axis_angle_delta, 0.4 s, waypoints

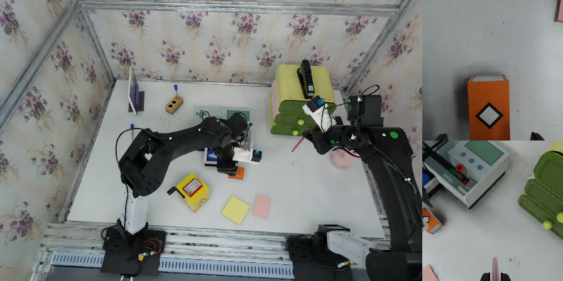R 283 -224 268, 55 41 -73, 64 -77 5, 6. L 263 -18 66, -4 -33 -94, -99 10 1, 59. Camera -157 49 885, 54 2 -84, 5 -100 1

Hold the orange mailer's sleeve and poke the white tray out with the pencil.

right position: 0.0 0.0 0.0; rotation: 0.69 0.69 0.21 0.1; gripper: 0.0
left position: 0.0 -1.3 -3.7; rotation: -0.14 -0.39 0.91 1.2; gripper: 6.0
